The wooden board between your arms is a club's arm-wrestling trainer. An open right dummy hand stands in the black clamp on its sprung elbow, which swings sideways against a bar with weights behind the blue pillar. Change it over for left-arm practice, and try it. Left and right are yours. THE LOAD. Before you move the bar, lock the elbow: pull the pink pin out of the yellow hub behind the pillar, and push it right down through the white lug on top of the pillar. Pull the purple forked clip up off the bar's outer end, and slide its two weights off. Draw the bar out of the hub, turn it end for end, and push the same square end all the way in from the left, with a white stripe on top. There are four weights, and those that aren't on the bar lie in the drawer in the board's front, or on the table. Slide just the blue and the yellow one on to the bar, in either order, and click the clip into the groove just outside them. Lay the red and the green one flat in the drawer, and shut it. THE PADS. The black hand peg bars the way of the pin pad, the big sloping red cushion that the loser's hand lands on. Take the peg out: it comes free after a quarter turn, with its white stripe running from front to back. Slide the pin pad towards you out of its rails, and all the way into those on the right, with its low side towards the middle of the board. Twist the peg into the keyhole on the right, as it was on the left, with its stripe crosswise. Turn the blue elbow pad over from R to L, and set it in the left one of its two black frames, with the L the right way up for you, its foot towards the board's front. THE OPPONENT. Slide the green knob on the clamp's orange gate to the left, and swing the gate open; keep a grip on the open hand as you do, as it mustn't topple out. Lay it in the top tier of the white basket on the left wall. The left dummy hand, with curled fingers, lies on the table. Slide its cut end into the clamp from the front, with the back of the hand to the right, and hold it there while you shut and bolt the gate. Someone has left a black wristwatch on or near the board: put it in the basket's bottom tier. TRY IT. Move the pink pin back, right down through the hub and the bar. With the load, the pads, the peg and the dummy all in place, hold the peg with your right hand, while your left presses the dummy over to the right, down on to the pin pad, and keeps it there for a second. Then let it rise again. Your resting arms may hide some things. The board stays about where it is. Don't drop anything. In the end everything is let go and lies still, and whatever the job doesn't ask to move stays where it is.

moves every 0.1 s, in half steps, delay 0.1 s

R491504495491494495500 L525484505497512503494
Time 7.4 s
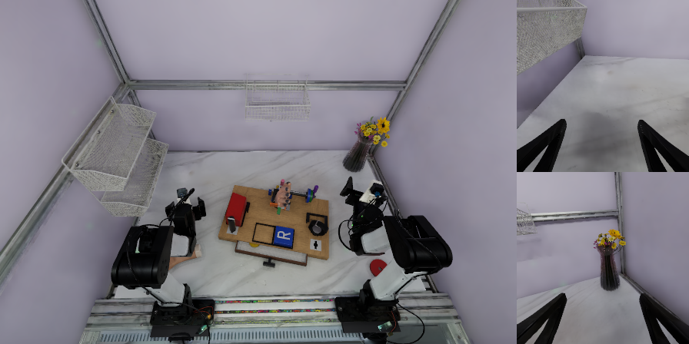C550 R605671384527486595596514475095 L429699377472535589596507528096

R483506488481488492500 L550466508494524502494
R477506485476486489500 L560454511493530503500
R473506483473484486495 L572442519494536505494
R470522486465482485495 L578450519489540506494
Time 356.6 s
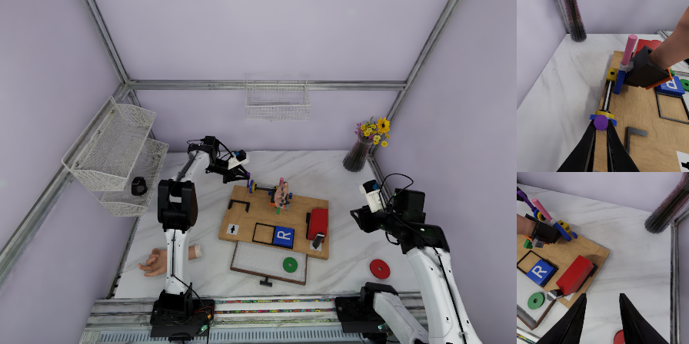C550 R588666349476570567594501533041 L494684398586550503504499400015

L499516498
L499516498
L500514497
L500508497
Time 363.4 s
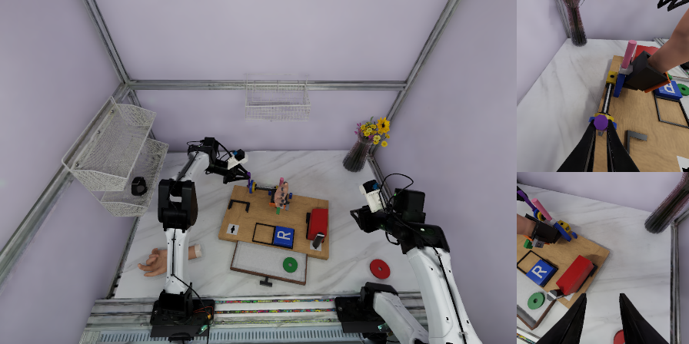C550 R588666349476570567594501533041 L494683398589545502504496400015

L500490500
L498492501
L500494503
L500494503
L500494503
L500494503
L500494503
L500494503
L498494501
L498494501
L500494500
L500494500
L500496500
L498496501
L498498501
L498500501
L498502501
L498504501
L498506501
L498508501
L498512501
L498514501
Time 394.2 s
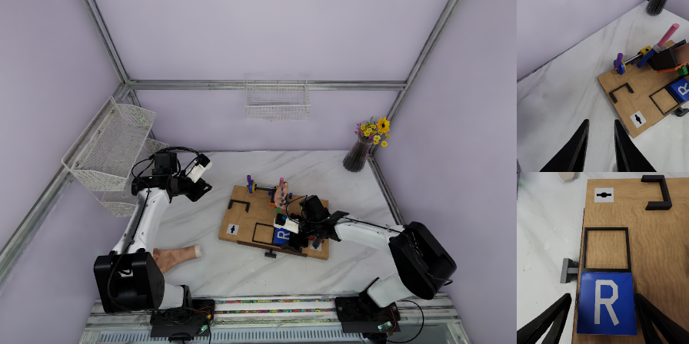C550 R528706343437577510518502598082 L457667374546570554576500435034

R496498508
R496496508
R497496505
R498498504
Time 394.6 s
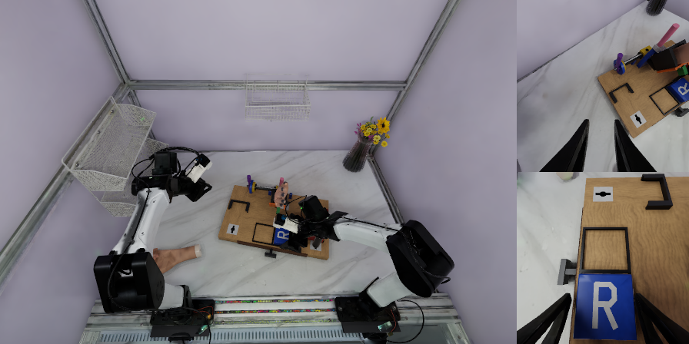C550 R528707343437577510518502598082 L457667374546570554576500435034

R498498504
hold
hold
R501500502502502499460
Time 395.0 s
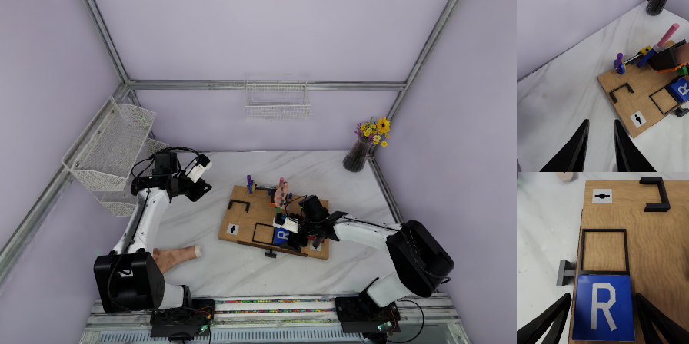C550 R527706344436576511518501598082 L457667374546570554576500435034

R500500500502502499460
R500500500502500499460
R501500502500500500460
R501500502500502500460
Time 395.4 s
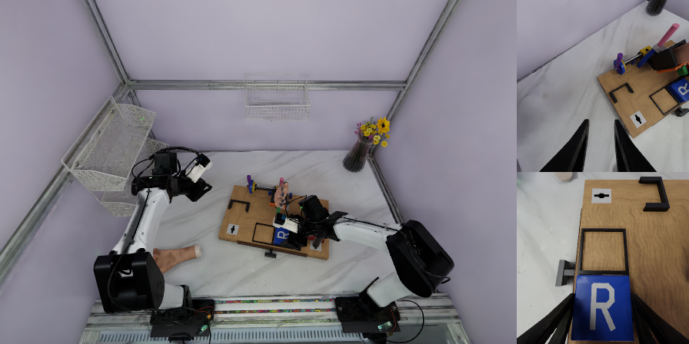C550 R527706344437577511519501598070 L457667374546570554576500435034

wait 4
R500484490
R498470481
R495460455
R490454428497500503490
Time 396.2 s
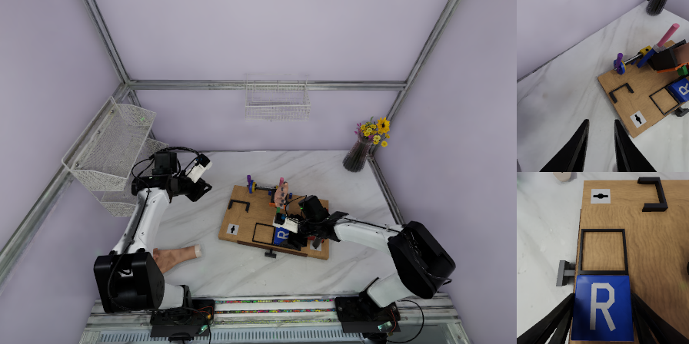C550 R527705343437577513520500598070 L457667374546570554576500435034

R490462431495500504490
R493460434487504506490
R495456437481508508490
R495446427476510509490
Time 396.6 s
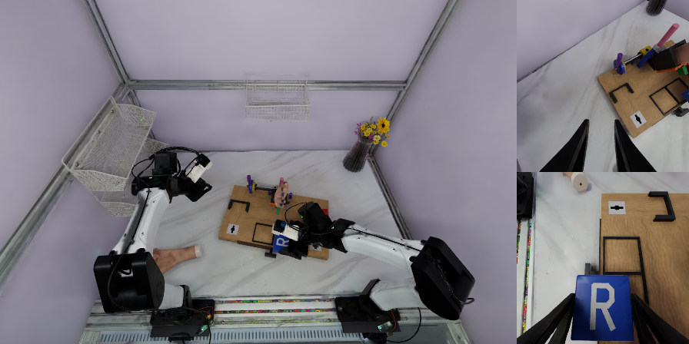C550 R525699333436576512520501598070 L457667374546570554576500435034

R496456441481506508490
R496454444479508509490
R495450443475510510490
R490436431472508513490
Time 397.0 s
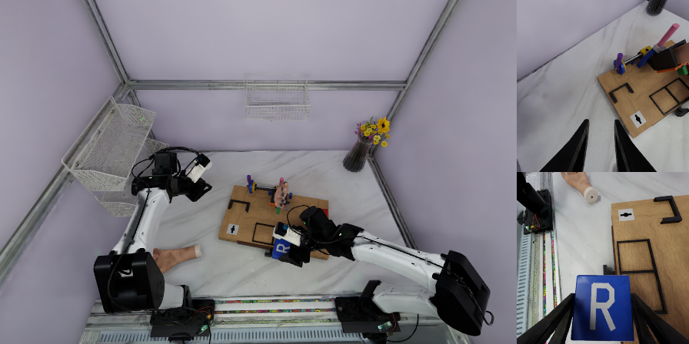C550 R525693325434574508524510597070 L457667374546570554576500435034

R490442446479506512490
R486432454476508515490
R482420455473510517490
R478404448471508521490
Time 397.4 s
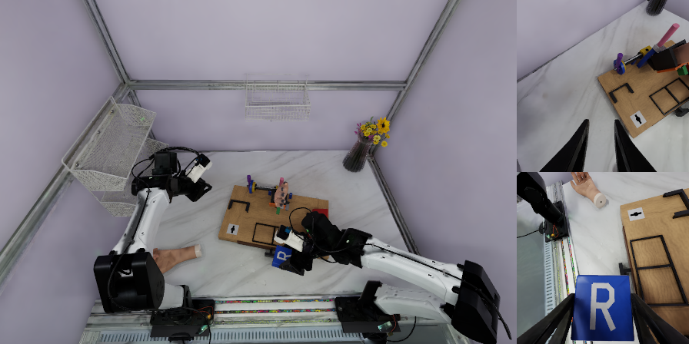C550 R524687317432573503528522594070 L457667374546570554576500435034

R477390446468508524490
R477388446463510525490
R479398452465508523490
R481390454461510524490 L516476482511500488505
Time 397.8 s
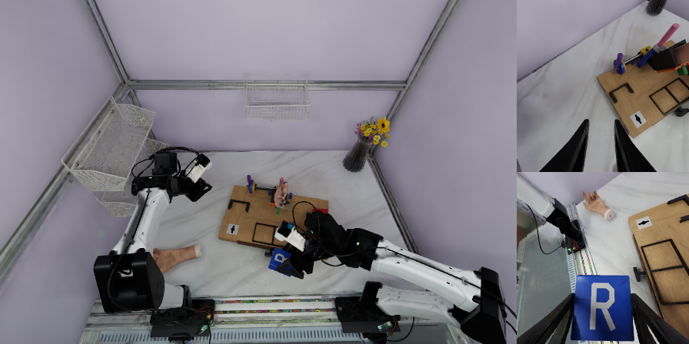C550 R521676311426568499531534589070 L457667374546570554576500435034

R479378455456512525490 L532454466522502477505
R474360462454512529490 L546430452533502465508
R475354466453512531490 L555402453544502459506
R478356479451512532490 L557394459547504457508
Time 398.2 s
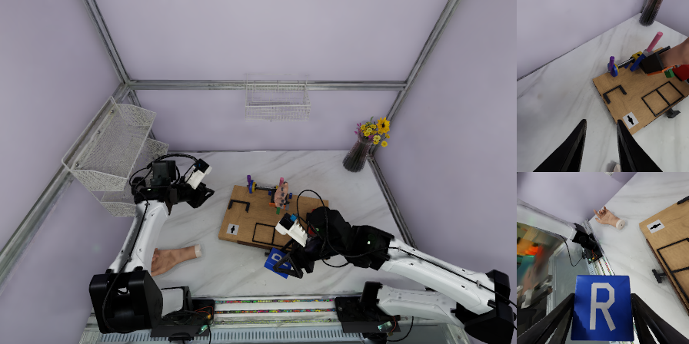C550 R517660306419558493534556576070 L460664368551562559577498436042

R479358486450512530490 L560398459546506455505
R477360498450510530490 L558400461546506455508
R476362509450510530490 L557400459546504455506
R479362525450512530490 L556394457547504454508
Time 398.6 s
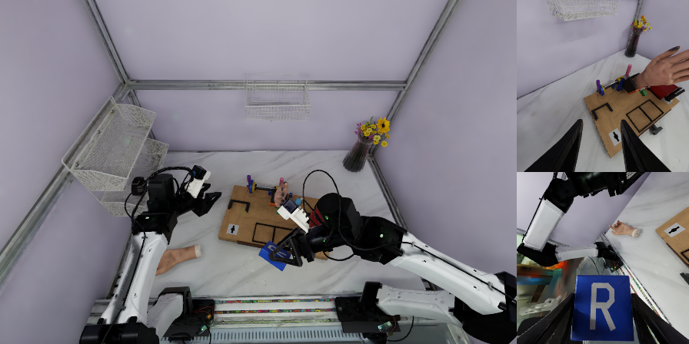C550 R513642306411545489532576557070 L468653360561538569576497435052

R477356532451510532490 L553390457547502454505
R479360538458508531490 L542398463544500459508
R481370536464506532490 L532406469539498463505
R486382534470504530490 L521414478535494467500
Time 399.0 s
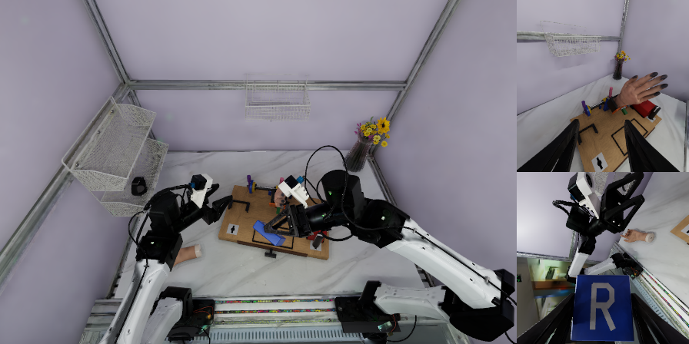C550 R510628312407534490529589536070 L477643352569514571572495431061

R487390539473502527490 L516422479532492469505
R488390546477502526490 L515424477532492469505
R489392550480502526490 L512426477530492470500
R494414528488498523490 L501440486525490477500
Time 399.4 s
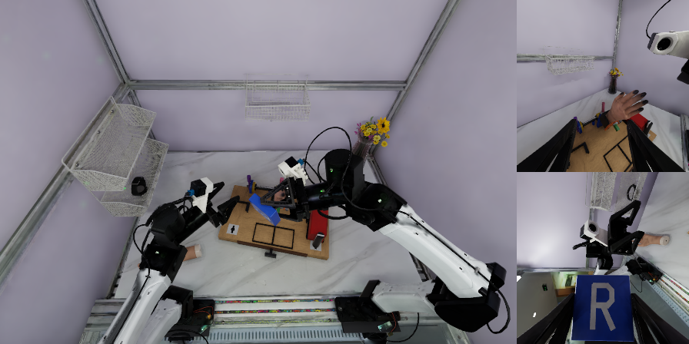C550 R507614323403523492522596515070 L484634347571494570570494429067

R496418529489498522490 L501442486525490477500
R496416537489498522490 L503442482525490477500
R493404555489500522490 L510440474527492473500
R497422538495498519490 L500446482522492477500
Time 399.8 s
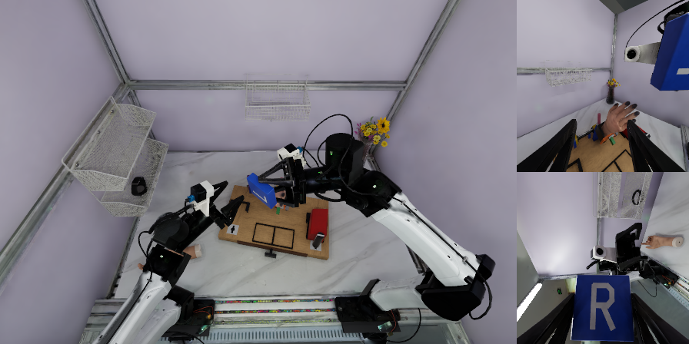C550 R505608330402517493517598505070 L487630344570483569570495428067

R500442510500496516490 L501438479526490471509
R506458488504494512490 L506426469530490468509
R506458485509494511490 L516418456537492463509
R506460485512494511490 L513414459537490460500
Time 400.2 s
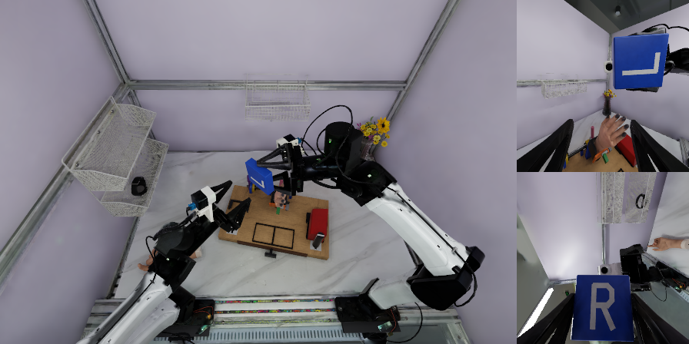C550 R504603337401513495513599497070 L492622338569466565567495426077

R506460485512494511490 L495434478529484469500
R506464488510496510490 L489436480527484470500
R505474491508496507490 L487438477527484470500
R505484493505498503490 L493440472527488470500
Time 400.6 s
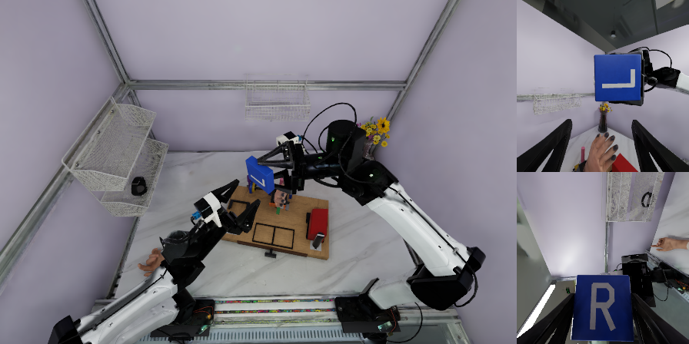C550 R504600336401510493510599500070 L496616334564453560567495426080

R503494497 L489454480521490478500
L483460485518488481508
L486464486516490482508
L489462480516492482505
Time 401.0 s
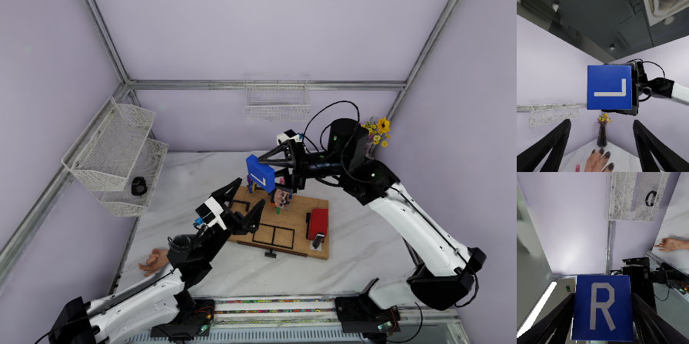C550 R504598335401509492508600502070 L499610331558441556567496426085

L492466484515494483500
L490468485513492484500
L490468488511492486500
L490466485511494486500
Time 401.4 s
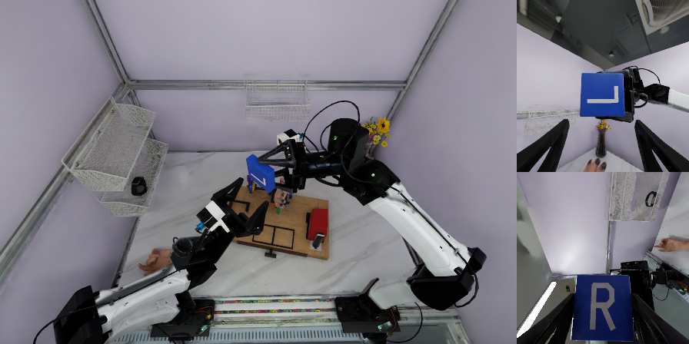C550 R504598335401509492508600502070 L500608329555436553568496426088

L487466487511494486500
L487470490508494488500
L484472493507494489500
L485472494505496491500
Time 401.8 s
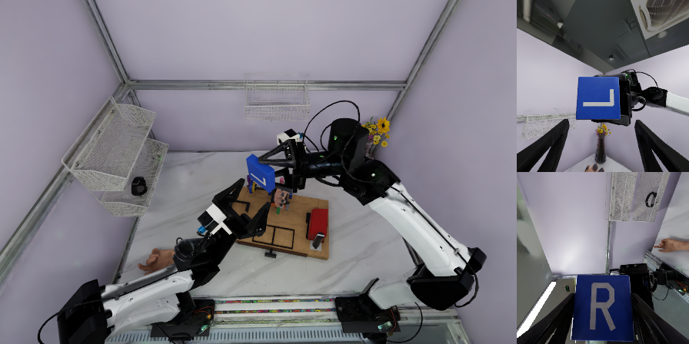C550 R504598335401509492508600503070 L501607328553433552568497427088

L486474496504496492500
L487478497505496493500
L490482498503496495500
L493490498
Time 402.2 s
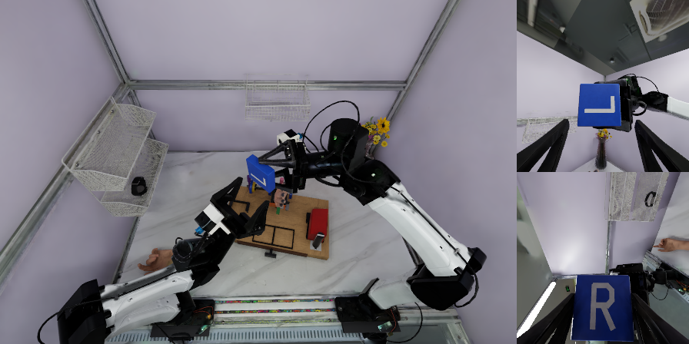C550 R504599335401509492509600502070 L500605327550430551569496427088

L497496500
hold
hold
hold
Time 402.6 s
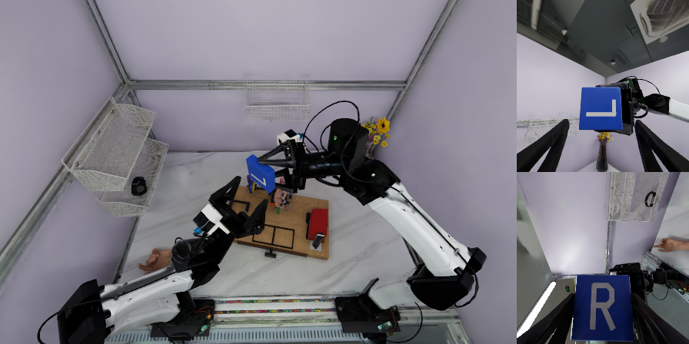C550 R504599335401509492509600502070 L499604327549429551570496428088

L510482512500502500495
L520464528499504498495
L528460534
L533474535495506504500
L529498523495508507500
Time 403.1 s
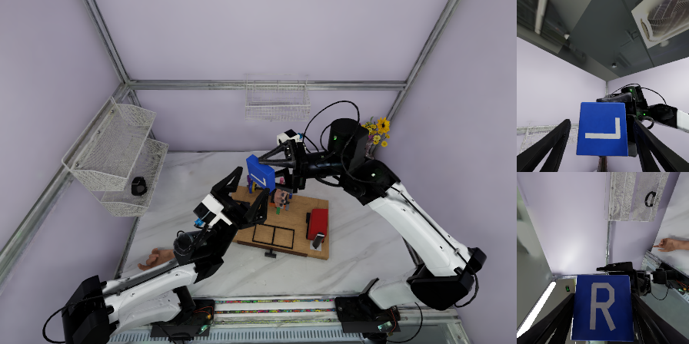C550 R504599335401509492509600502070 L500596330546427551570494429084

L521508514495508507500
L515514509495506507500
L513514507497506505500
L512512506497504505500
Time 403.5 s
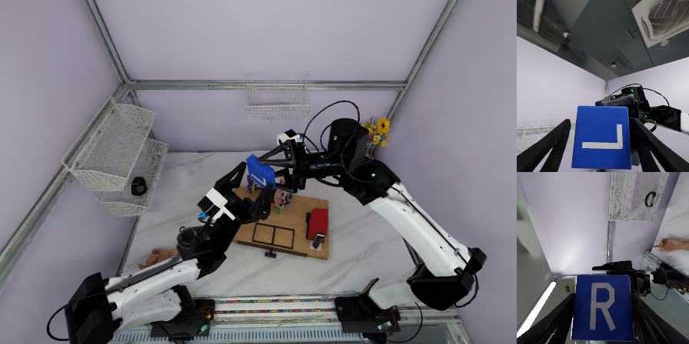C550 R504599335401509492509600502070 L502595332547428551569494428084

L512512506497504505500
L509510505497504505500
L508508504
L505506503
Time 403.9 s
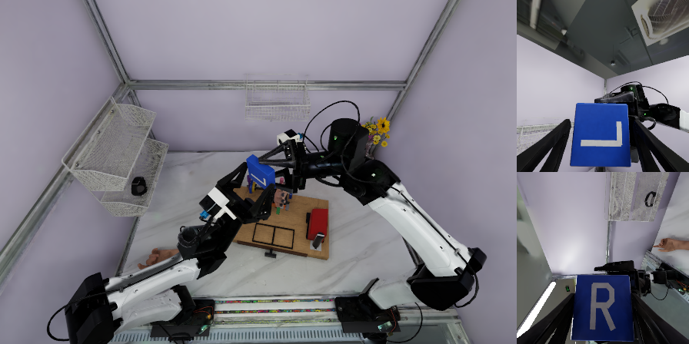C550 R504598335401509492509600502070 L503596332549429551568494427084

hold
hold
hold
hold
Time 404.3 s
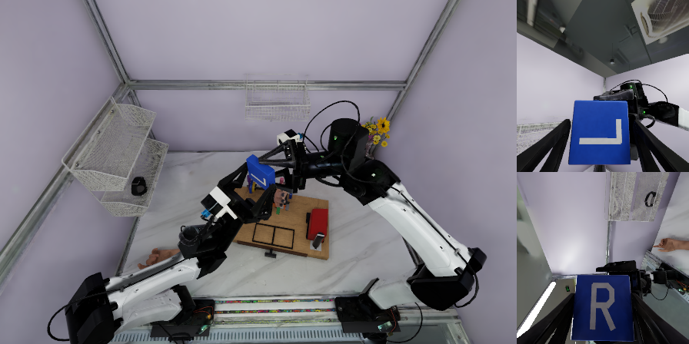C550 R504598335401509492509600502070 L504597333550430551568495427084

L497500500502500499460
L497500500502500499460
L499500498502500499460
L499498498502500499460
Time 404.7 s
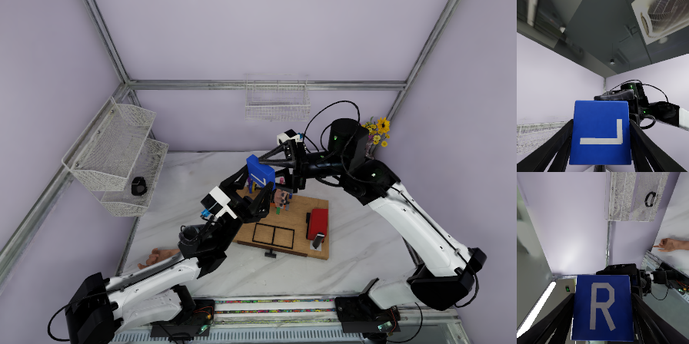C550 R504598335401509492509600502070 L504597333550430551568495427070

L499500498500500500460
hold
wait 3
R500500500500500500519
R500500500500500500519
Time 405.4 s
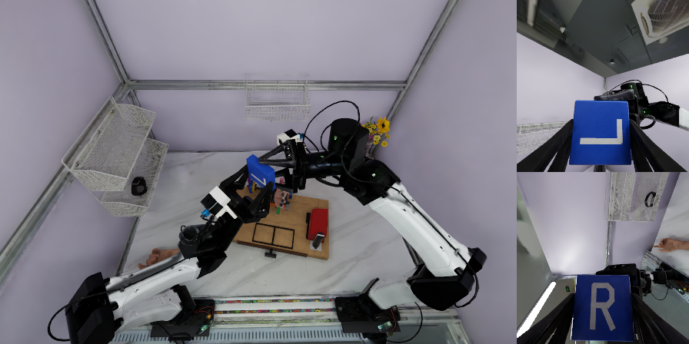C550 R504599335401509492509600502070 L504597333550430551568495427070

R500500500500500500517
hold
hold
R498504501
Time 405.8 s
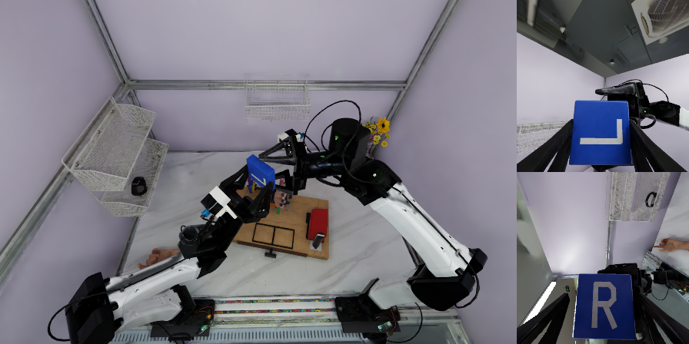C550 R505598335401509492508600503087 L504597333550430551568495427070

R528502503
R558502505
R564502502
R564528497503498487500 L484526503499504511490
R559556496507498477500 L470552504495510522490
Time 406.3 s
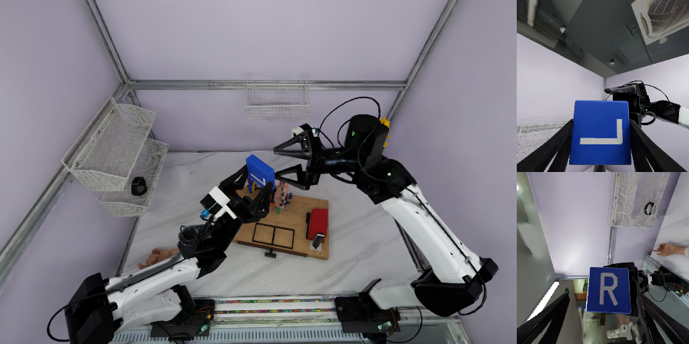C550 R512595337400507497507600505087 L503597333550430551568495427070

R551572502506498472500 L464560503493512526490
R555580504509502467500 L473566499491520530490
R557582497514502466500 L487578500489524537490
R550574495513500469500 L498580504488524536490
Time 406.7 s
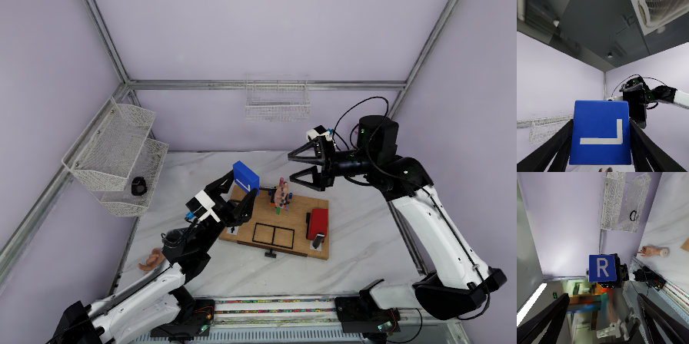C550 R522600339401516501516598510087 L495603333556435551568501426070

R553580496514502466500 L504584505486526537490
R556582499517504463500 L506586501485528538490
R551574500515504467500 L503576500486526534490
R556576499515506465500 L503576495488526533490
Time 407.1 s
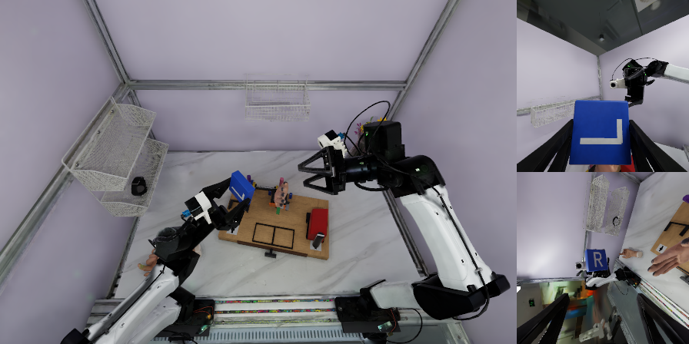C550 R532610340406532508533592520087 L491617335572452550561510421070

R558580499517506463500 L504578492489528534490
R554574500514506466500 L502570493490524532490
R557582500512506464500 L504572492491524533490
R559590503512506464500 L505576493491524536490
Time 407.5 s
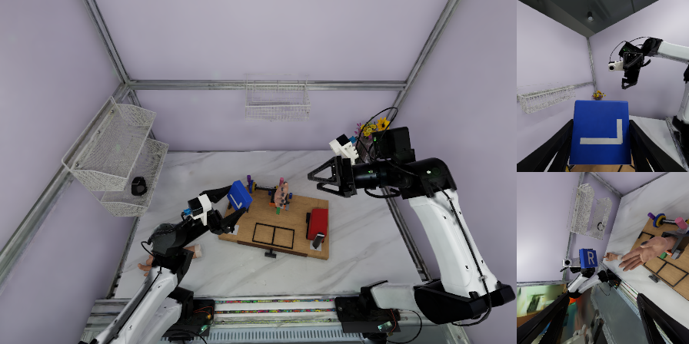C550 R540617341412544517547583529087 L490628336584468545551514415070

R553584506509506467500 L505570496492520532490
R555584504511506466500 L504576499494520533490
R559582506512506464500 L506582501493520536490
R553578506509506467500 L505572503495516532490
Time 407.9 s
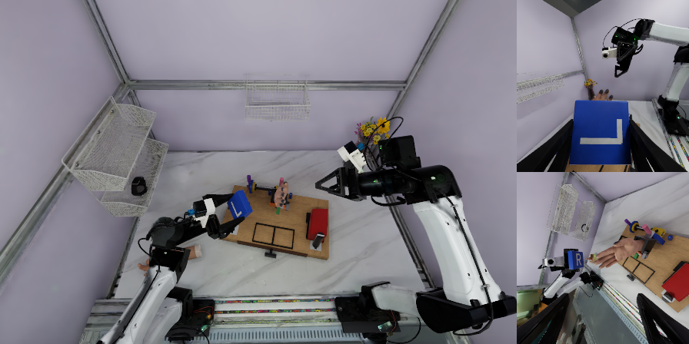C550 R549627343421555527561572534087 L490638335592484537540518410070

R556578506511506466500 L507570502496518534490
R559582506512506464500 L508566504498518535490
R553576506510506468500 L507554505501516533490
R557574510513506469500 L509564505499516534490
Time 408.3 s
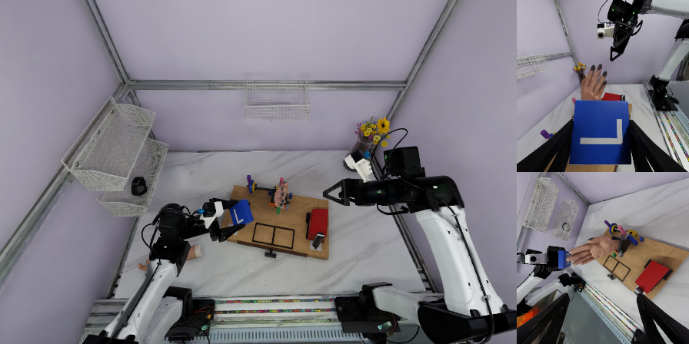C550 R557635344430563535572560536087 L491650336595500531530517406070

R558574515516506466500 L513574503499516537490
R553570514514506470500 L513568503498516532490
R554570513515506467500 L516572500499518534490
R559572516518508468500 L518574503499518537490
